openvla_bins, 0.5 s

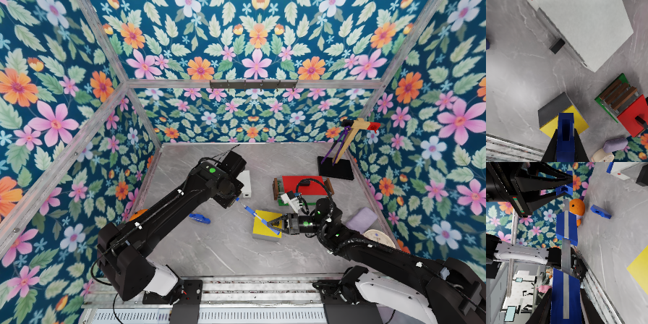R 98 217 620, -98 6 18, 18 36 91, 26. L -35 131 679, 19 38 90, 62 -76 19, 13. Camera 804, 0 -63 -77

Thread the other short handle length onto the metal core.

128 128 128 128 128 128 0 138 128 127 132 131 138 26
